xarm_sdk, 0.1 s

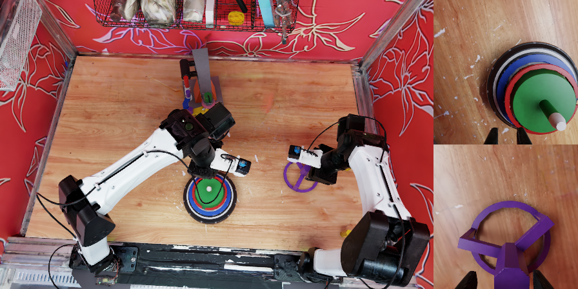R 280 -308 86, 5 26 -96, 97 -24 -2, 49. L 245 -15 165, -7 -25 -97, -96 26 0, 15. Camera 24 -38 890, 38 2 -93, 5 -100 -1
right.set_servo_cartesian([279.7, -307.5, 86.0, -179.1, -15.2, 75.7])
right.set_gripper_position(445)
left.set_servo_cartesian([244.7, -15.2, 165.2, 180.0, -14.8, -105.3])
left.set_gripper_position(133)

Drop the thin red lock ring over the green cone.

right.set_servo_cartesian([286.6, -304.0, 74.9, -179.8, -15.1, 75.3])
right.set_gripper_position(442)
left.set_servo_cartesian([244.6, -15.1, 165.0, 179.9, -14.7, -105.3])
left.set_gripper_position(132)
